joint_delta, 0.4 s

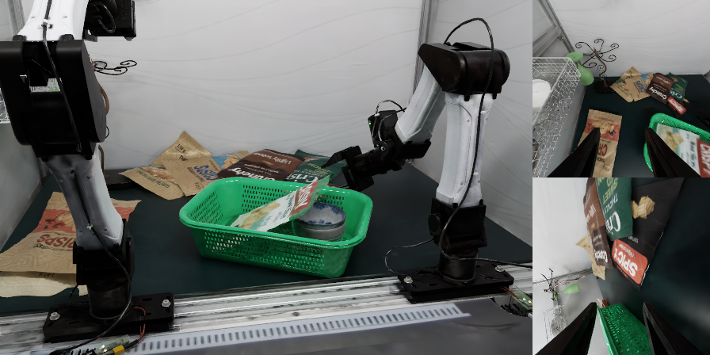R joints 5 93 33 24 -31 71, 379 -184 86, 65 57 -51, -39 -32 -86, 58. L joints -4 65 102 -68 0 0, 277 293 440, 85 -4 -52, -5 -100 0, 56. Camera -674 168 507, 92 -16 -36, -17 -98 0

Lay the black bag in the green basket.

R492606519650518548499 L500500500500500500501
